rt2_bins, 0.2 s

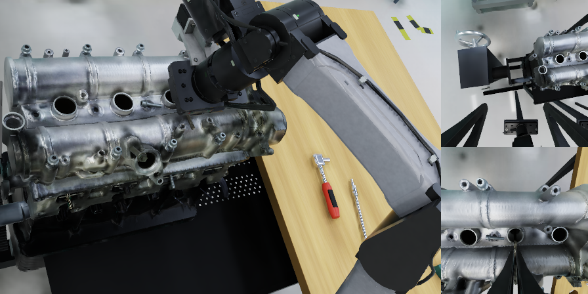R 375 -42 215, 32 4 -95, 16 -99 1, 5. L 270 274 307, 44 -2 -90, 0 -100 2, 92. Camera 1 214 740, 44 -44 -78, -22 -90 38

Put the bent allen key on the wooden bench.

0 119 124 149 128 128 128 255 128 128 128 128 128 128 0
